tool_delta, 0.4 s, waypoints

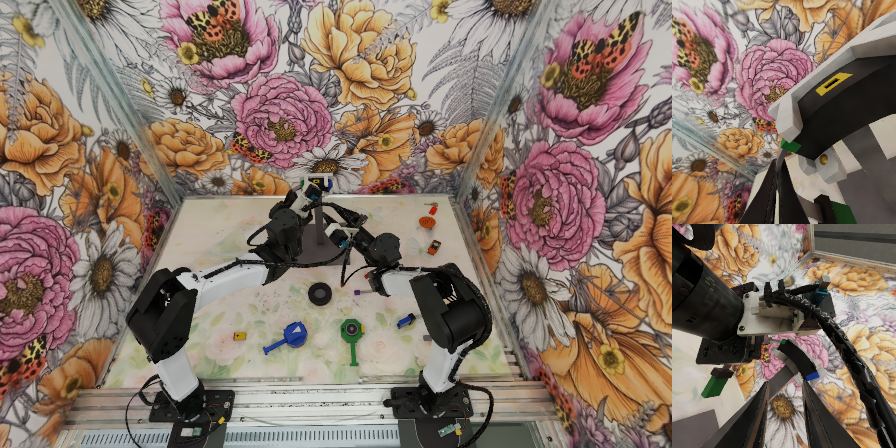R -16 594 542, -73 -34 60, 61 -72 33, 35. L -127 589 602, -10 -2 100, 75 65 9, 5. Camera 887, 0 77 64, 100 0 0

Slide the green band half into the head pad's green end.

R500500500500500500501 L521505494496506504495
